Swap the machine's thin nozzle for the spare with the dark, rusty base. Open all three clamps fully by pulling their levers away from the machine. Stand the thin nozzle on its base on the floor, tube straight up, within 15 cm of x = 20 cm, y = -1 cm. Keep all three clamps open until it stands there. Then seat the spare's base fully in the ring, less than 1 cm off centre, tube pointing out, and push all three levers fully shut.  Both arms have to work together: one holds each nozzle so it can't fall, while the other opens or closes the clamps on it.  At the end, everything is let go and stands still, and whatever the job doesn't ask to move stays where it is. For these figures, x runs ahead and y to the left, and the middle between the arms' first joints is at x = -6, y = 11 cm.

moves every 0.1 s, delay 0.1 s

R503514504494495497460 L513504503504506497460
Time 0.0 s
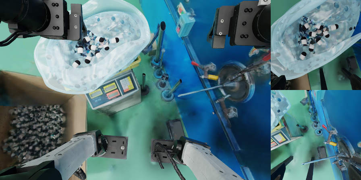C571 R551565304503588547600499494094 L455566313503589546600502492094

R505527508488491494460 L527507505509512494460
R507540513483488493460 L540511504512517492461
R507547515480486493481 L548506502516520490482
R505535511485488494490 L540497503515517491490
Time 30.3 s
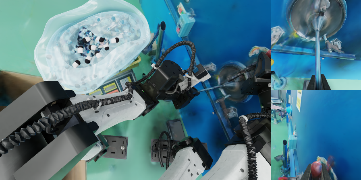C571 R576572298518508598595474485013 L552615287590542508521473406007

R483466496510494453490
R482464496510494452490
R480462496511493450490
R479460495511493448490
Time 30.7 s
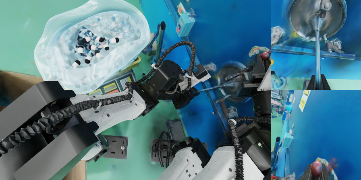C571 R573573297517502599588455486013 L552615287590542508521473406007

R477458494512493445490
R475456494512493442490
R472454493513494439490
R471453493513494437490
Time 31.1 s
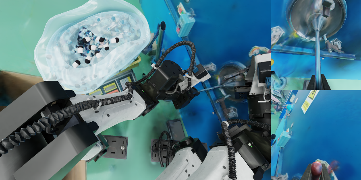C571 R571573297513496599579440487013 L552615287590542508521473406007

R471452492514495436490
R473451492513496441490
R472449491514496440490
R471449491514496438490
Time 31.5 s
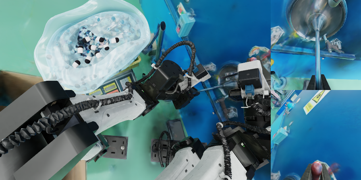C571 R570575296510492599567427487013 L552615287590542508521473406007

R471448491515496439490
R470449491514496439490
R470450491514496439490
R471449491514496443490
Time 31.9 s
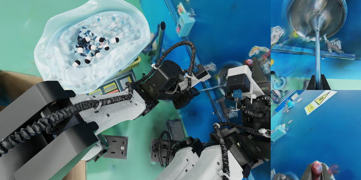C571 R569576296509490599558419487013 L552615287590542508521473406007

R472448492514496446490
R472447492513496448490
R473447492513496448490
R473447492513496448490
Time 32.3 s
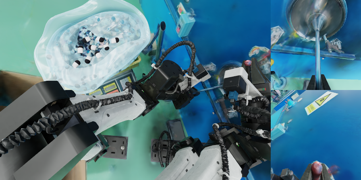C571 R568576296508489599555417487013 L552615287590542508521473406007

R473447492513496448490
R472447493513496448490
R472447493513496448490
R476454494512496456490
R480461494510496464490
R484467495508496471490
R487473497506496478490
R489480498505496486490
R492486499503495493490
R495489499502496498521
R496493500501496502521
R497497501500497507518
R502504502497499513500
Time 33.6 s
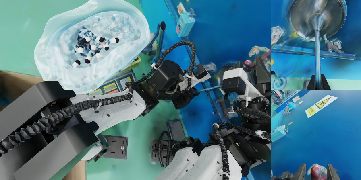C571 R567575296505488599555417487032 L552615287590542508521473406007

R493506492494498514500
R483507483492497515500
R488504477493503506500
R501505476493509500500
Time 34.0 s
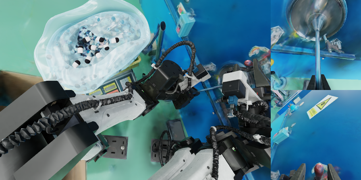C571 R563574292505489599558419488033 L552615287590542508521473406007

R519518481491515499500
R529528484489519499500
R527538489486516505500
R526545491484514510500
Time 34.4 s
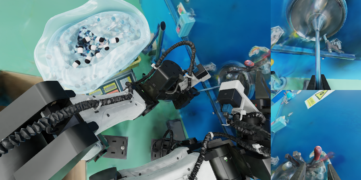C571 R567578286519495598552416485033 L552615287590542508521473406007

R521543493485512512500
R519544491483511516500
R517545488482511518500
R515543482479512519500
